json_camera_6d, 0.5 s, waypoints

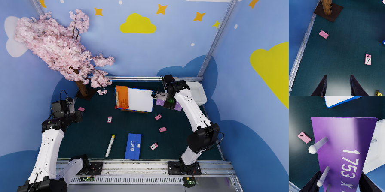R 164 47 808, 7 37 93, 31 -89 33, 59. L -420 121 779, -13 -3 99, 98 -15 12, 38. Camera 894, 1 -63 -78
{"right": {"position": [0.164, 0.047, 0.808], "rotation": [-0.949, -0.263, 0.174, 0.308, -0.893, 0.329], "gripper": 0.059}, "left": {"position": [-0.420, 0.121, 0.779], "rotation": [-0.141, -0.989, -0.044, 0.982, -0.145, 0.123], "gripper": 0.038}}

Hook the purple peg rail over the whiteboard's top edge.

{"right": {"position": [0.013, -0.046, 0.844], "rotation": [-0.989, -0.133, 0.063, 0.129, -0.989, -0.068], "gripper": 0.018}, "left": {"position": [-0.420, 0.121, 0.779], "rotation": [-0.141, -0.989, -0.043, 0.982, -0.145, 0.123], "gripper": 0.039}}
